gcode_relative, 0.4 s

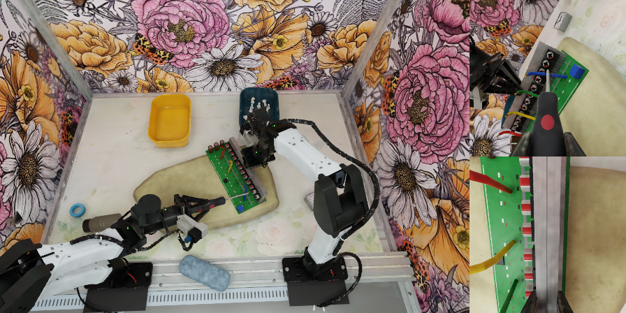R 325 -110 112, 10 32 -94, 41 -88 -26, 16. L 174 32 131, 36 -89 -28, -50 7 -86, 26. Camera -113 -39 919, 50 -3 -86, -3 -100 1

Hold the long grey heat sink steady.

T1 G91 G1 X0.0 Y-0.2 Z0.0 A0.0 B0.0 C0.0 S0.0
T2 G91 G1 X-0.3 Y-0.7 Z0.1 A0.2 B0.0 C-0.1 S0.0
